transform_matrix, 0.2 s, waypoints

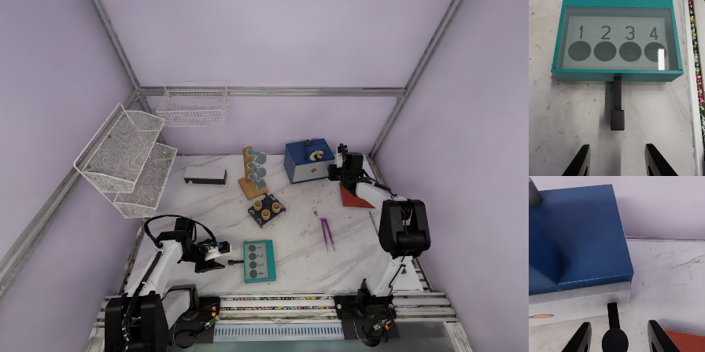R 530 -277 135, 82 6 -57, 7 -100 0, 47. L 144 204 63, 5 -64 -76, -100 -7 0, 42. Camera -120 54 882, 63 -1 -78, -1 -100 1
right matrix: 0.569 0.071 0.819 0.530 0.039 -0.997 0.059 -0.277 0.822 -0.002 -0.570 0.135; gripper: 0.047
left matrix: 0.055 -0.997 0.045 0.144 -0.763 -0.071 -0.643 0.204 0.644 0.001 -0.765 0.063; gripper: 0.042

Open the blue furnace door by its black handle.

right matrix: 0.576 0.071 0.815 0.530 0.037 -0.997 0.061 -0.277 0.817 -0.005 -0.577 0.134; gripper: 0.042
left matrix: 0.054 -0.998 0.044 0.144 -0.763 -0.070 -0.643 0.204 0.644 0.001 -0.765 0.063
